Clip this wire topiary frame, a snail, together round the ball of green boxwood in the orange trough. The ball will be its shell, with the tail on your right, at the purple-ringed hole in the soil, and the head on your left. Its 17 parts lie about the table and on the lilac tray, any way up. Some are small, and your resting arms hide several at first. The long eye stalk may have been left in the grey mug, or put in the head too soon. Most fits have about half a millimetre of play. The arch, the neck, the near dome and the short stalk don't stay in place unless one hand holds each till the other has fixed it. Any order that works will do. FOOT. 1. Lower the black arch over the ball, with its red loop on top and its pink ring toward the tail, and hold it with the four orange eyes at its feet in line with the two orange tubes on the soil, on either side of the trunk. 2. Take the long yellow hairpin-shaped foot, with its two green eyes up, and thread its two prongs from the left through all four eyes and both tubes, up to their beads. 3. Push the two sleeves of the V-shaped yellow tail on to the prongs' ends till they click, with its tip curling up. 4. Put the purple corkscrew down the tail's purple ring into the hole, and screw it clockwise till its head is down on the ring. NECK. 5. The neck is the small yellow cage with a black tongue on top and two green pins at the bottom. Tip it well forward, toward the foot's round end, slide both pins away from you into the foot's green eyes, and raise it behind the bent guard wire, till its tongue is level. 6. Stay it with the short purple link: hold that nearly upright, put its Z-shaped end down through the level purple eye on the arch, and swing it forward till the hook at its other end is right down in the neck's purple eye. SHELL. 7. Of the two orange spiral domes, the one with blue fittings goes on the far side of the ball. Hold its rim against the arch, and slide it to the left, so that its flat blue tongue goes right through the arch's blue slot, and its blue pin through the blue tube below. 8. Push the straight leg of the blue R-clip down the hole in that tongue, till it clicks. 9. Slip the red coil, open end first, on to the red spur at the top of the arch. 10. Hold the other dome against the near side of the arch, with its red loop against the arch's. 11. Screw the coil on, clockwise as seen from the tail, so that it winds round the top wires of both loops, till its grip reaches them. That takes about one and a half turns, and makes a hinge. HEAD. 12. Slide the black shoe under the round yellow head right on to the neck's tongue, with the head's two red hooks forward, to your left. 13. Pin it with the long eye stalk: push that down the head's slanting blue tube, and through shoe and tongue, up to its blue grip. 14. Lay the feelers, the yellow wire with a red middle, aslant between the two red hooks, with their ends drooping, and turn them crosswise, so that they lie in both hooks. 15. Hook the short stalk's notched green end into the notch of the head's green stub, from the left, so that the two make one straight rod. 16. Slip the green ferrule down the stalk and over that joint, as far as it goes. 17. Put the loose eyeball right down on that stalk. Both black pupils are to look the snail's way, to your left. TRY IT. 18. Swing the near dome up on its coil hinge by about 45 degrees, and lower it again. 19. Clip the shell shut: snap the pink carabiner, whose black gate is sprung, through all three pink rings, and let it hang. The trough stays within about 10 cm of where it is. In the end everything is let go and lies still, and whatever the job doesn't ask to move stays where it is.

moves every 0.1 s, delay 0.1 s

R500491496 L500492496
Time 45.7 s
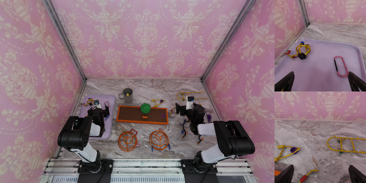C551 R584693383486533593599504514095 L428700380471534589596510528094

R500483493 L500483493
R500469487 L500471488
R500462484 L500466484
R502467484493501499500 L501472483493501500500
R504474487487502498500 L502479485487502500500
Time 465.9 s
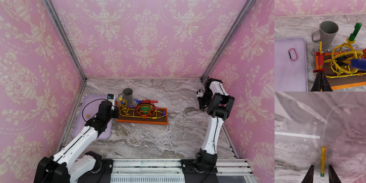C551 R632719387501597477599501510026 L464678367517557580598494483003

R503504500 L494504501497494501498
R503504500 L496503501498495501498
R503504500 L497502501498496501498
R503504500 L498501501
R503504500
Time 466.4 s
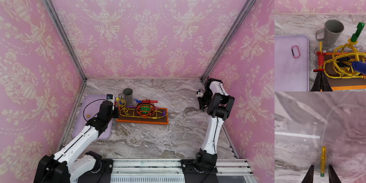C551 R632719387501597477599501510026 L463680367512559580599494489003

R503504500
R503504500
R503504500
R503504500
R503504500
R503503499500500500492 L500500500500501500514
R503502498499500500492 L500500500500501500514
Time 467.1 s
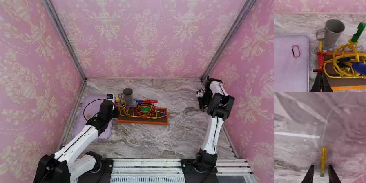C551 R632719387501597477599501510026 L463680367512559580599494490003

R502502498499500501478 L497492490499500500511
R501502498499500501482 L495482480499499500500
R498494497500500502494 L480476481491495503507
R497487497501500502494 L466476488482491505507
R495480493505500502494 L454486489472487507510
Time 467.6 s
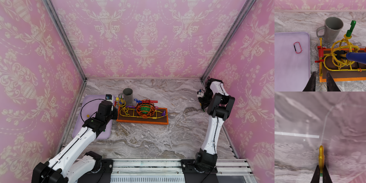C551 R634719387502597477600500510006 L460674363510563577599495492021

R493472490508500502494 L450499481464487506506
R492467489510500501494 L459527472455490503507
R496462499514499500494 L466542469451492500500
R501463512517499498494 L478565469449493496507
R505464520517499497494 L487576468450494492505
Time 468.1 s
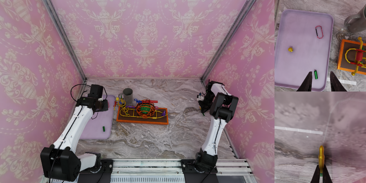C551 R630718377497596472599506509006 L443676363493590542599501513033

R506468522516500496494 L493575466453493489507
R505471520514500496494 L495568466456492487505
R505471519514500496494 L498551471465491488500
R505471518514500496494 L500538472471492489500
R504472516512500497494 L502518479482495492500
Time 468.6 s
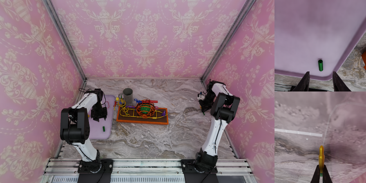C551 R630716379498597478599505510006 L438706354502599484597502524041

R503477512509500498494 L503504486490497494500
R502486507505500499494 L502497490495498496500
R501494505 L502497491496499497500
R501498503 L501497490495499498500
R501498502 L500497490495499498500
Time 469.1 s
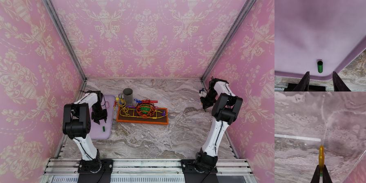C551 R631710382500599486600502510006 L439709351507597476596500527041

L500498491496499498500
L500499494
L501500496
L501500498
hold
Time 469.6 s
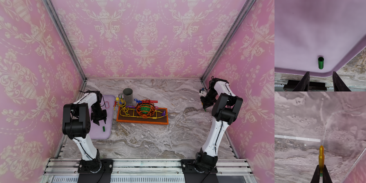C551 R631710383500599487600501510006 L439708349509596472596499528041

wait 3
L502508496
L504516492501500501500
L504515492
L504515494502499501494
L504512499504498502494
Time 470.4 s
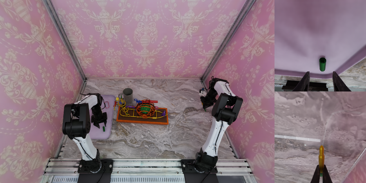C551 R631710383500599487600501510006 L439712345509595469596500527040

L504513498504498502500
L503511498504497502500
L502508501505497502500
L502507502505498501500
L502506503505498501500
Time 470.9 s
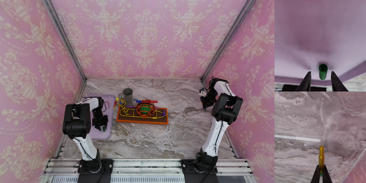C551 R631710383500599487600501510006 L440717343509595469596500528035

L502506503504498501500
L502507502504498501500
L502505502504498501500
L502504502503499501500
L502504502503499501500
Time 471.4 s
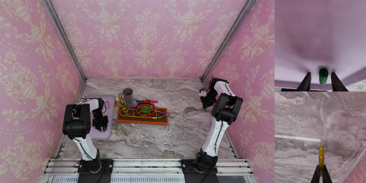C551 R631710382500599487600502510006 L440718342509595470596500529035

L502504502503499501500
L502504502503499501500
L502504502503499501500
L502504502
L502504502
L502503502
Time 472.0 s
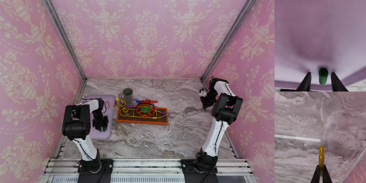C551 R631710382500599487600502510006 L440718342508596472596500530035

L501504502
L501504502
L501503502
L502503502
L501503502501500500466
L501503502501500500466
L497502501500500502487
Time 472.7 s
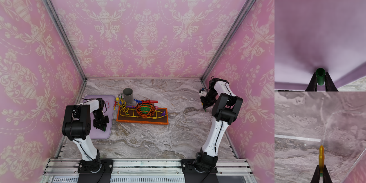C551 R631710382500599487600502510006 L442718343511596473595498530014

L496502500499500502489
L496502500500499502489
L496502500500499502489
L496492499
L496483498499500502490
L496475498
L497467499
